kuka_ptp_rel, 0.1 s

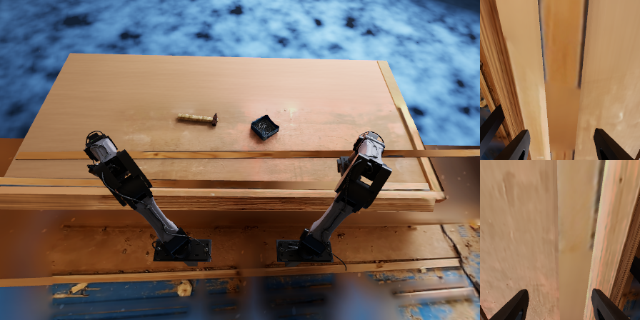R joints -33 110 79 -58 1 57, 294 -421 55, 0 1 -100, -100 1 0, 61. L joints 43 115 87 -61 1 -47, 276 489 55, 0 0 -100, 100 -1 0, 62. Camera -181 41 1003, 50 -2 -86, 0 -100 3

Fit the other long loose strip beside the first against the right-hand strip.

R: GRIP(61.9)
L: PTP_REL {A1 0.05, A2 0.05, A3 0.05, A4 -0.01, A5 0.00, A6 0.05}
L: GRIP(61.7)
